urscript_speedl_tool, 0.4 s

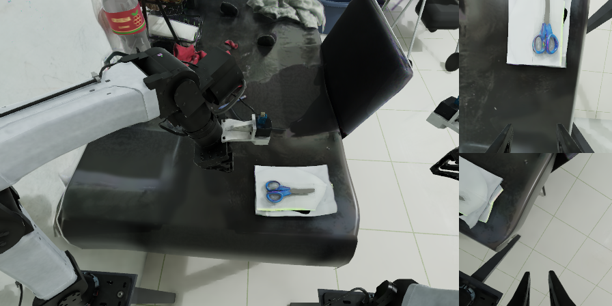R 407 422 226, -16 95 29, 89 1 46, 21. L -17 441 264, 34 94 0, 2 -1 -100, 46. Camera 615, -3 84 54, 100 3 0

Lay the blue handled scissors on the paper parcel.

halt
